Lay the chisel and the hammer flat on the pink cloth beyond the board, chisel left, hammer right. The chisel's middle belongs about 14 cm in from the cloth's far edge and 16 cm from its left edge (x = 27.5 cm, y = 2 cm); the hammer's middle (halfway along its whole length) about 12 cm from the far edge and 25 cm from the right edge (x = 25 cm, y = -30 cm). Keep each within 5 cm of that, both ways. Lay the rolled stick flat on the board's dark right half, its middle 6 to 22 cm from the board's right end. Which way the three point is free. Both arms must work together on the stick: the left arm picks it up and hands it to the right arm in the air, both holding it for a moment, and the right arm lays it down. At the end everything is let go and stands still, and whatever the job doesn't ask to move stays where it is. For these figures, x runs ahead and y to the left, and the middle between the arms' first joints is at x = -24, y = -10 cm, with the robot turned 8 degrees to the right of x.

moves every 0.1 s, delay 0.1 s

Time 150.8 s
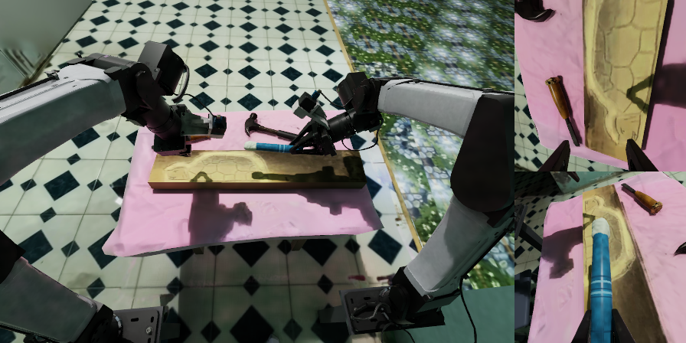C556 R533615342417556497510520598019 L459611339514593533506532406052

R566525495515501494490 L479498475497505499500
R558533495514500494490 L484498477497505499500
R541543494510498495490 L491499481498505499500
R529548495507497495490 L497500485498504499500
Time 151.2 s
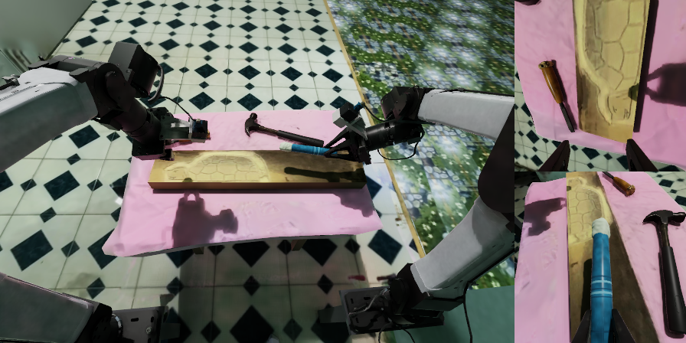C556 R553621343419558510516505599019 L452610335514594532505532405052

R516549496503497496490 L500501486497504499500
R508550495500497497490 L501501488497503499500
R504541495499498497490 L501501488498503498500
R504533496499498497490 L501501489498502498500
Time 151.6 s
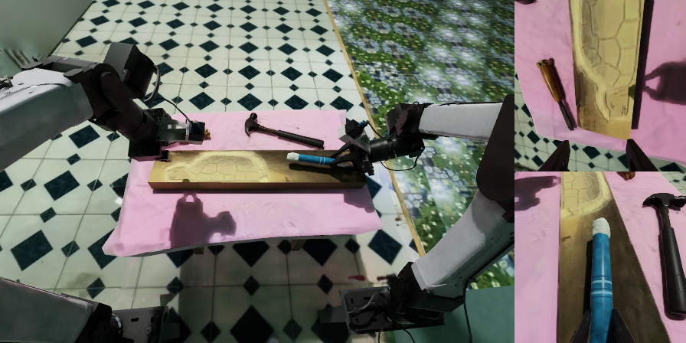C556 R556631342419558511514500599019 L452610335514594531504531405052

R504524496498499497490 L501500489498502498500
R503521495497499498490 L501500490498502499500
R503519493496500498490 L501500490498502499500
R503519492495500498490 L501500490498502499500
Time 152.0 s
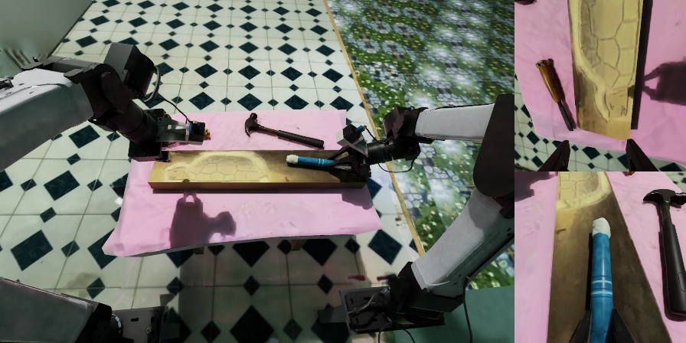C556 R556632344420558513513497599019 L452610335514594531504531405052

R503519491494500498490 L501500490498502499500
R503518491494500498490 L501500490498502499500
R503518491494500498540 L501500490498502499500
R503518491494500498540 L501500490499502499500
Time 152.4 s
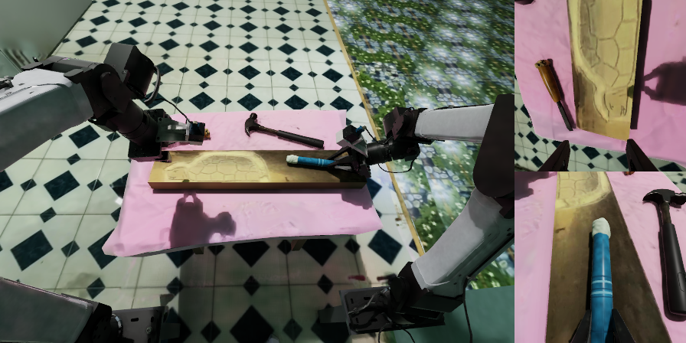C556 R556633344420558513513497599041 L452610334514594530503530405052

R503518491494500498540 L501500492
R502518491494500498516 L501500495
R502516492495500498510
R502510495497500499500
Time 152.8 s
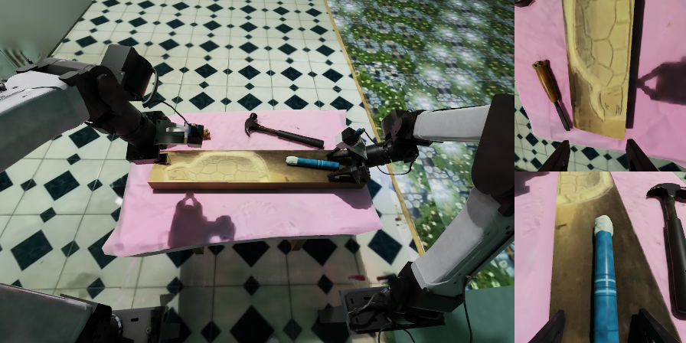C556 R556634343420558512513499599071 L452610332515594530503530405052

R502510495497499498500
R502510495497499498500
R502510495497499498500
R503497497498499498500
R503484500500499497500
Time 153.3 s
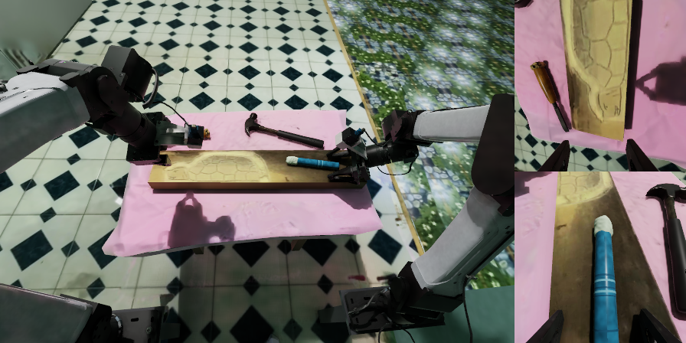C556 R557634342420559511513499599071 L452610332515594530503530405052

R503471500
R502459501
R501453499
R500453497
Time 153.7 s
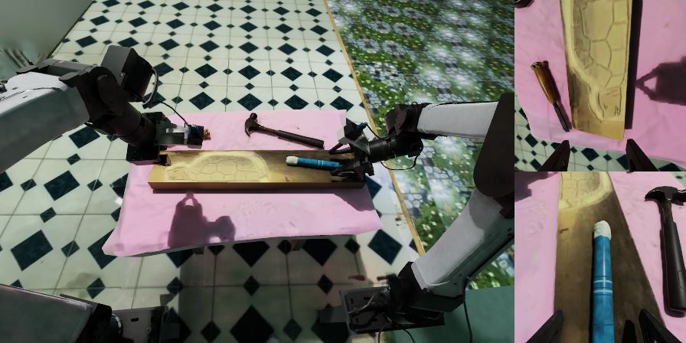C556 R557626344421560511513498599071 L452610332515594530503530405052

R499460495
R499466495
R499476495
R500482496
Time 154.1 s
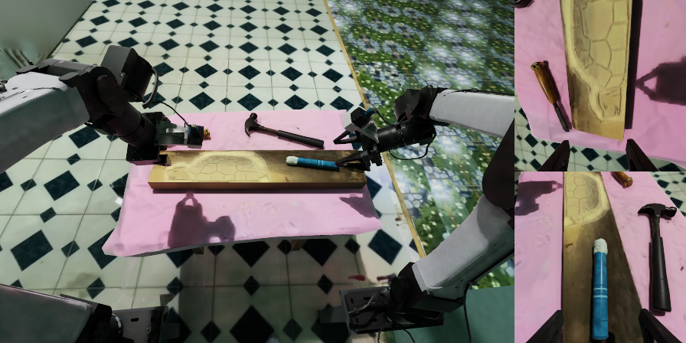C556 R557619343421560511513499599071 L452610332515594530503530405052

R500486497
R500487498
R500487500
R500487500
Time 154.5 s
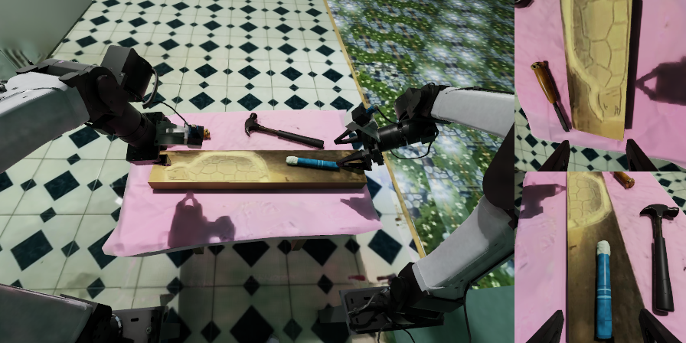C556 R557619342421560509512501599071 L452610332515594530503530405052

R500487501
R500487501
R500487501
R500487501
R500487500
R500489500
R500493500
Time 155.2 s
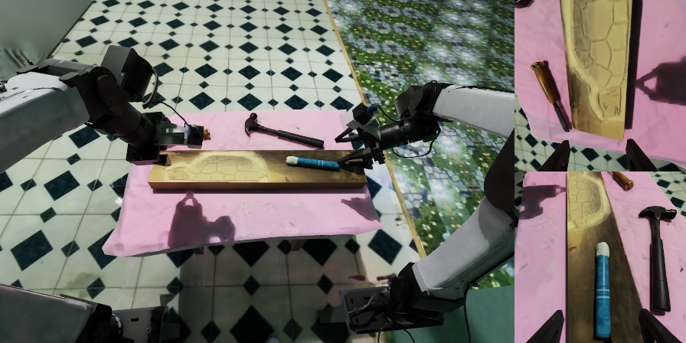C556 R557616343421561511512499599071 L452610332515594530503530405052

R500497500
R500498500
R500498500
R500498500
R500498500
R500498500
R500498500
R500498500
R500498501
R500498501
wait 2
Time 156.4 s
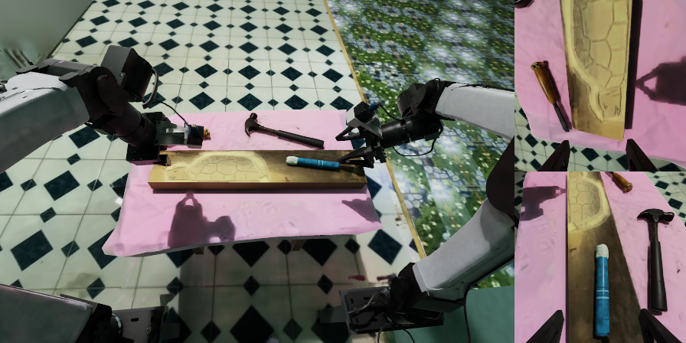C556 R557616343421561511512499599071 L452610332515594530503530405052

hold
hold
hold
hold
